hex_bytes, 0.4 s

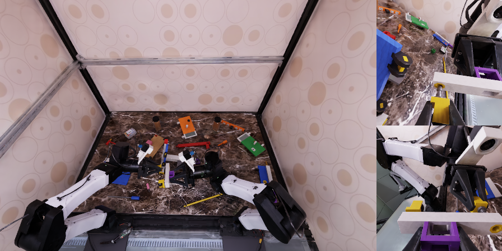R -75 672 279, -99 4 -13, -10 46 88, 38. L -149 702 332, 95 29 6, 21 -52 -83, 21. Camera 885, -1 77 64, 100 1 0

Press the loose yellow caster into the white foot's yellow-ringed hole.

800800800800800800FFF8078048328078007F9D3C
